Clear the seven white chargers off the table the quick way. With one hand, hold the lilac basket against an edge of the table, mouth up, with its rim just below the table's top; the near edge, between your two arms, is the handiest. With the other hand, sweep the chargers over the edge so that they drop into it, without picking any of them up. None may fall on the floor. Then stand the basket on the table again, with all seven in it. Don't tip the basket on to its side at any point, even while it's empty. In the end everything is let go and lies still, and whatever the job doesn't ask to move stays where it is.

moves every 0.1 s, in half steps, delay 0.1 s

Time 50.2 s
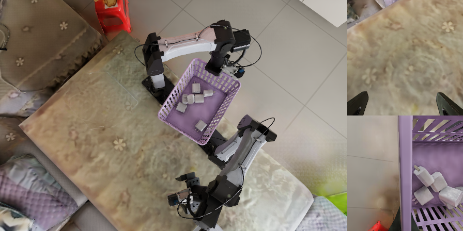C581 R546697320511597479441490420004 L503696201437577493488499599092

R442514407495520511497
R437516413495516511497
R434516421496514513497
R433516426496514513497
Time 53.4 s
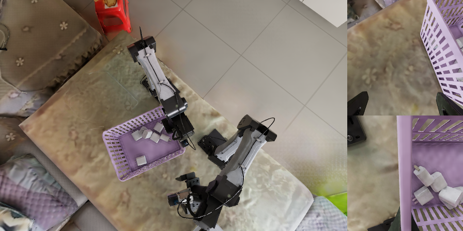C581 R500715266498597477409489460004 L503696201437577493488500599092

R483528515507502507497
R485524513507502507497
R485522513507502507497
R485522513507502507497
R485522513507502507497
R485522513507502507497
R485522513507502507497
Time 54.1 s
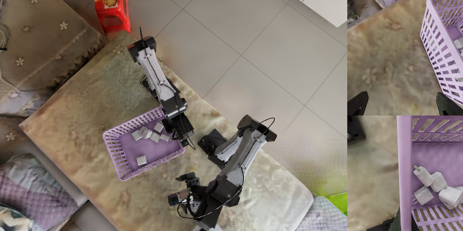C581 R499717266498598478409489459004 L503696201437577493488500599092

R486520512506504505497
R489514509504504504497
R495510506
R495508506
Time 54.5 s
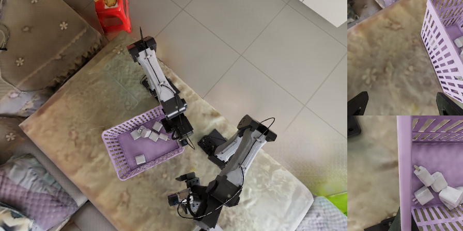C581 R498718267495598479410487459011 L503696201437577493488500599092

R495508506
R495508506
R495508506
R495508506
R495508506
R495508506
R496508504
R496508504
R496508504
R496508504503502503540
R496508504503502503540
R503506506503502497531
R517504508507500490508
R523504511507498487500
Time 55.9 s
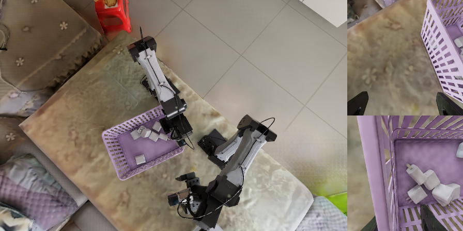C581 R495718266489597477410480461049 L503696201437577493488499599092

R526502511507498484500
R526502511507498484500
R527502509507498484500
R527490512507498484500
R529476513507498484500
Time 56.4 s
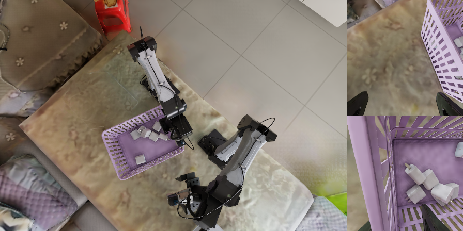C581 R494718267487597479410480461049 L503696201437577493488499599092

R529428516507498484500
R534380510501496482500
R540374499495498479500
R540398499497498477500
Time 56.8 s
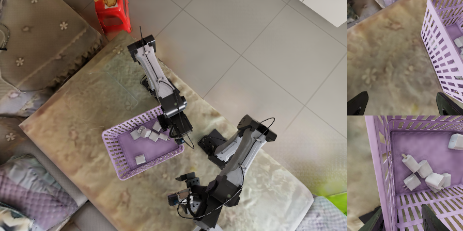C581 R493703269486597480410479462049 L503696201437577493488499599092

R537440502499496480500
R538472500502496480500
R538490503505496483500
R537492505505496483500
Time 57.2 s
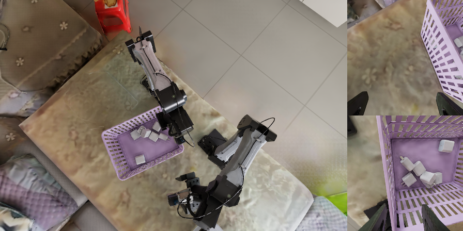C581 R493699269487597478409480463049 L503696201437577493488499599092

R537492505505496483500
R537490505505496483500
R537490505505494483500
R537490505505494483500
R537490505505494483500
R537490505505494483500
R537490505505494483500
R534494505505496483500
R529498508505496486500
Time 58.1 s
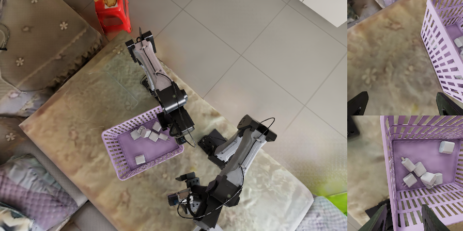C581 R495697269490597478409482462049 L503696201437577493488499599092

R521500506505498489500
R519500507504498490500
R517500505504500490500
R516502507504500490500
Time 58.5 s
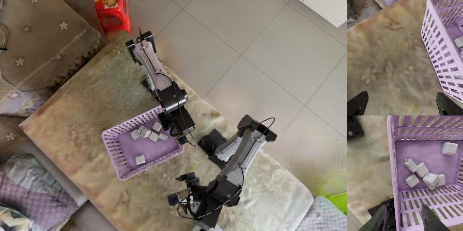C581 R495697269491597479409483461049 L503696201437577493488499599092

R514502505504500490500
R514500505505498491500
R514500505505498491500
R514500505504498493500
R514502505503498491500
R514502505503498491500
R514502505503498491500
R514502505503498491500
R514502505503498491500
R513500504504500493500
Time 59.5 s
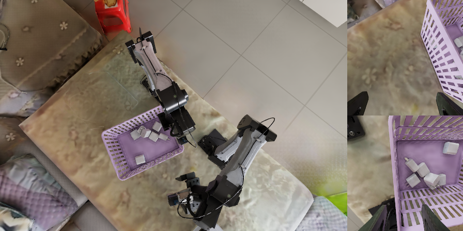C581 R496697269492598479409485461049 L503696201437577493488499599092

R509500503503500494500
R506500500
hold
hold
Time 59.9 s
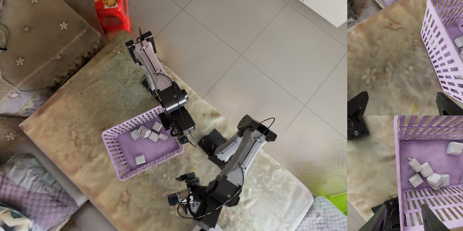C581 R497698270494598480409486461049 L503696201437577493488499599092

hold
hold
hold
hold
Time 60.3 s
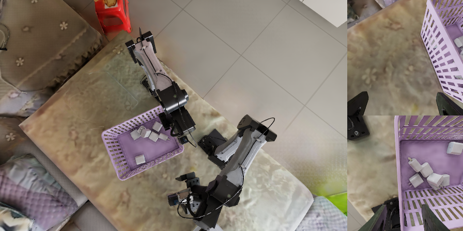C581 R497698270494598480409487461049 L503696201437577493488499599092

hold
hold
hold
hold
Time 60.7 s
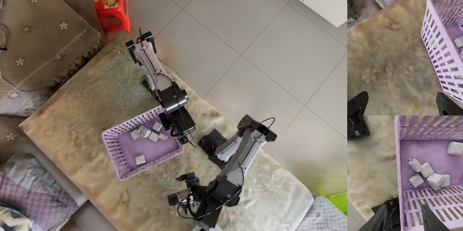C581 R497698269494598480409487461049 L503696201437577493488499599092

hold
hold
hold
hold
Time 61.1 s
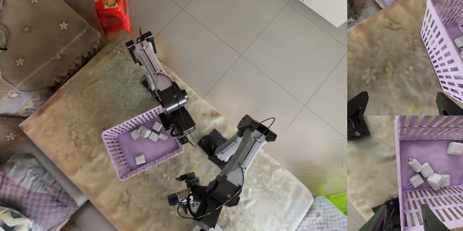C581 R497697269494598480409487461049 L503696201437577493488499599092

done
